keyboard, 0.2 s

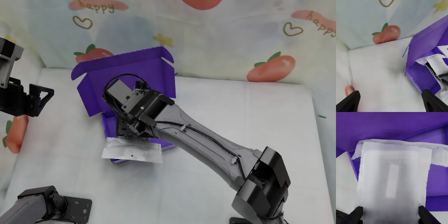R -95 666 224, -24 95 20, 97 24 2, 68. L -320 498 264, 27 75 61, 94 -7 -33, 92. Camera 786, 0 93 38, 100 0 0

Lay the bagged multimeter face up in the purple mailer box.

R> d9 r17 s1 k5 e5 j4 x41 L> d19 f1 s8 i4 e5 l3
